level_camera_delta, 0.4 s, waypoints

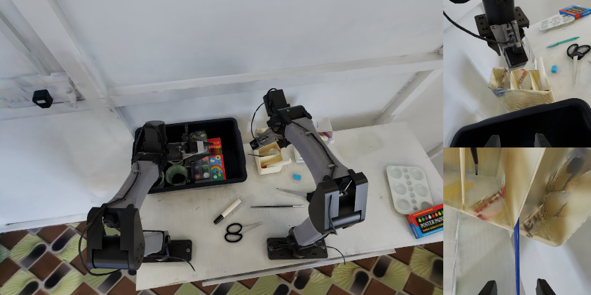R 210 726 457, 28 88 38, -41 -25 88, 33. L -49 686 375, 96 21 19, 10 39 -92, 29. Camera 900, -1 87 49, 100 2 0

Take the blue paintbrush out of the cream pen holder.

R513530520499494498501 L500500500500500500501
